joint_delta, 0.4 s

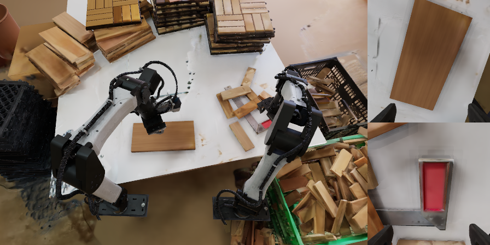R joints -22 118 91 -62 0 40, 365 -375 63, 1 -1 -100, -88 -48 -1, 84. L joints -22 91 81 -71 9 45, 279 93 170, 7 -19 -98, -92 -39 1, 81. Camera -92 -32 871, 47 3 -88, 3 -100 -2

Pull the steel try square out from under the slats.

R494509500496495504501 L500500500500500500499
